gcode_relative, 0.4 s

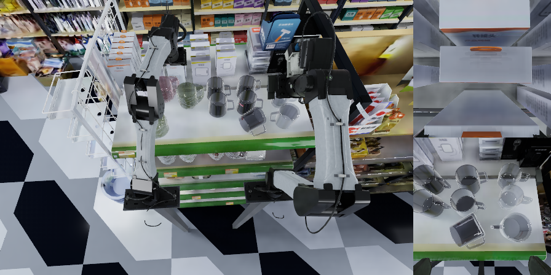R 259 -241 296, 64 1 -77, 1 -100 -1, 92. L 557 132 143, 46 1 -89, 0 -100 -1, 69. Camera -188 23 827, 47 -2 -88, -6 -100 -1

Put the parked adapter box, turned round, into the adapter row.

T1 G91 G1 X0.0 Y0.0 Z0.0 A0.0 B0.0 C0.0 S92.2
T2 G91 G1 X1.1 Y0.3 Z-8.5 A-0.1 B-0.4 C0.0 S62.3
